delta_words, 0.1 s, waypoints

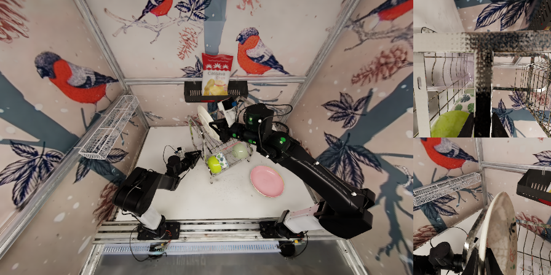R 21 357 370, -78 23 58, 61 13 78, 7. L -50 651 419, 69 10 72, 8 -100 6, 19. Camera 797, -1 77 64, 100 1 0

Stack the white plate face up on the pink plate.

R right 20 up 68 near 12 tipaway 2 ccw 1 tipleft 3 close 7 L left 2 down 1 away 1 tipaway 0 close 13
